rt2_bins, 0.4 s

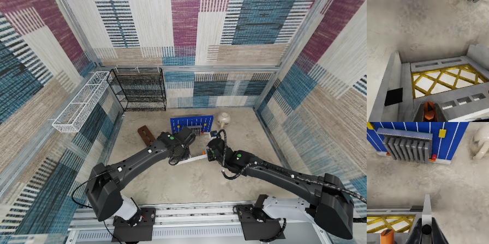R 291 -101 145, 70 14 -70, 19 -98 0, 10. L 245 59 142, 19 -19 -96, 13 -97 22, 14. Camera -46 56 799, 63 -1 -77, -3 -100 -1

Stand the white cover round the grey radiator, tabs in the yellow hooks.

0 128 128 128 128 128 128 245 128 128 128 112 126 123 227
